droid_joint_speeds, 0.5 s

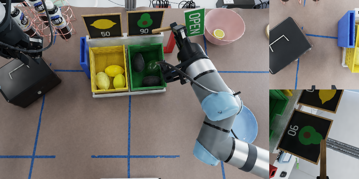R joints 30 -64 99 -33 47 -68, 611 -155 311, 95 24 -22, 13 34 93, 10. L joints -56 -127 -119 -53 -125 -49, 481 282 327, -1 3 -100, 9 -100 -3, 30. Camera 229 -12 786, 33 -2 -95, -1 -100 2

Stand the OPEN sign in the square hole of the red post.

[0.20, 0.16, -0.23, -0.21, 0.16, -1.45, 1.00, 0.01, -0.02, 0.00, 0.02, 0.02, -0.01, 0.66]
